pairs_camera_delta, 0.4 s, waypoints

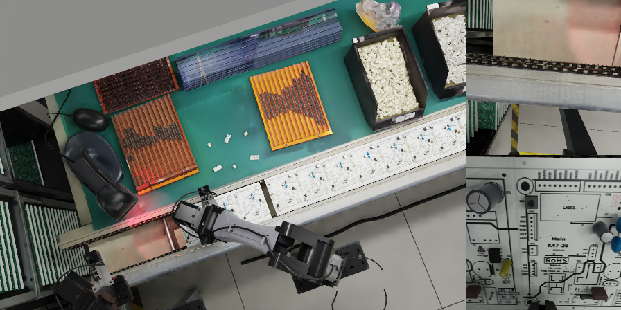R -42 207 1308, 1 21 98, 94 -33 6, 6. L -301 340 1191, -7 4 100, 91 -41 8, 30. Camera 1337, 0 -19 -98

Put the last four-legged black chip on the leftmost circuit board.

R: position x=-4 y=-5 z=-2 rotation rx=+1.5 ry=-0.6 rz=+0.6 grip=-6 | L: position x=+0 y=+0 z=+0 rotation rx=+0.0 ry=+0.1 rz=+0.1 grip=+1
